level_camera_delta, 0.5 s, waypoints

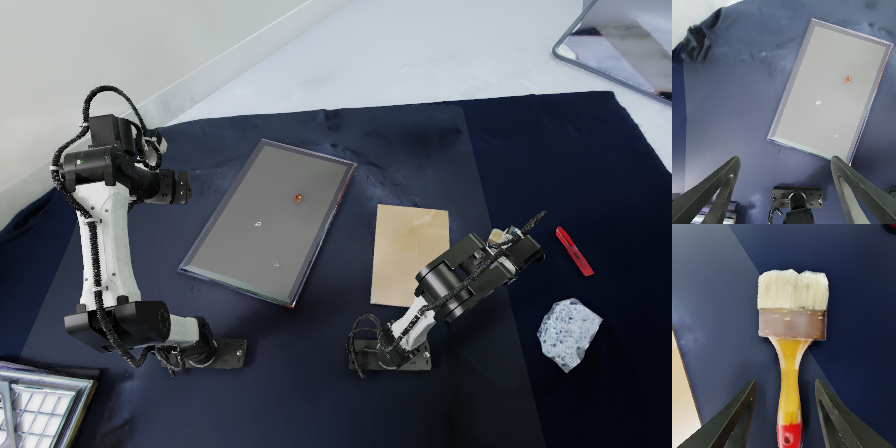R 432 929 427, 29 83 47, 85 1 -53, 58. L -371 648 470, 0 89 46, 100 0 0, 94. Camera 956, 0 86 52, 100 0 0

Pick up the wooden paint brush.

R504511499500500499460
